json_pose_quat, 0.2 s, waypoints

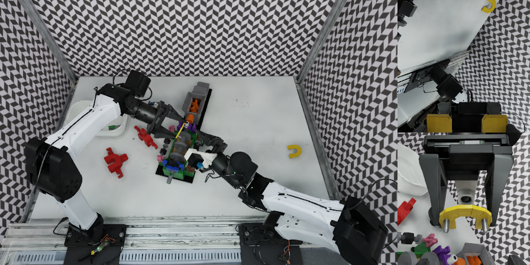R 241 -37 236, 71 70 -3, 51 -49 71, 58. L 293 19 234, -17 -85 -49, 50 -50 71, 57. Camera -119 -39 880, 52 -1 -85, -1 -100 1
{"right": {"position": [0.241, -0.037, 0.236], "rotation": [0.005, 0.507, 0.506, 0.697], "gripper": 0.058}, "left": {"position": [0.293, 0.019, 0.234], "rotation": [0.462, 0.843, 0.185, -0.202], "gripper": 0.057}}

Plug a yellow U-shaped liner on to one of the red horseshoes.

{"right": {"rotation": [0.009, 0.511, 0.505, 0.696], "gripper": 0.055}, "left": {"position": [0.293, 0.021, 0.236], "rotation": [0.463, 0.843, 0.186, -0.201], "gripper": 0.016}}
